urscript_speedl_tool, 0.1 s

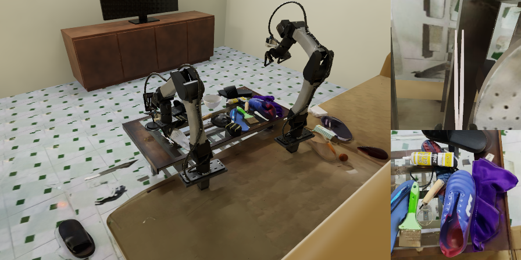R 422 509 1409, -25 87 43, 87 1 48, 93. L -152 794 1133, -1 100 1, 76 0 65, 19. Camera 826, 0 56 83, 100 1 0

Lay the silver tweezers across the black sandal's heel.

speedl(in_tool([0.000, 0.000, 0.000, 0.00, 0.00, 0.00]), a=5) # right
rq_move(0) # right
speedl(in_tool([0.004, -0.005, 0.001, 0.00, 0.02, 0.00]), a=5) # left
rq_move(205) # left
